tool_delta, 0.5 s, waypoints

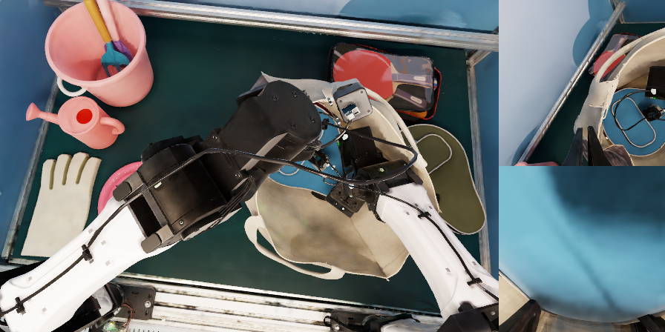R 245 738 142, 15 97 17, 58 -23 78, 82. L 75 413 205, 48 50 72, 46 55 -70, 7. Camera 803, 1 97 25, 100 -1 0

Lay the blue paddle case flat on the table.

R508514476492508503459 L500493499503499500493
